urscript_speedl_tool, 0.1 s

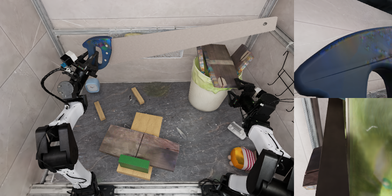R 411 568 540, -22 2 98, -3 100 -3, 80. L -231 386 573, 51 -59 62, 80 7 -59, 27. Camera 876, -1 77 64, 100 2 0

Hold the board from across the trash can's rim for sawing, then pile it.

speedl(in_tool([-0.005, 0.008, 0.064, -0.06, -0.08, 0.05]), a=5) # right
rq_move(39) # right
speedl(in_tool([0.000, 0.000, 0.000, 0.00, 0.00, 0.00]), a=5) # left
rq_move(255) # left
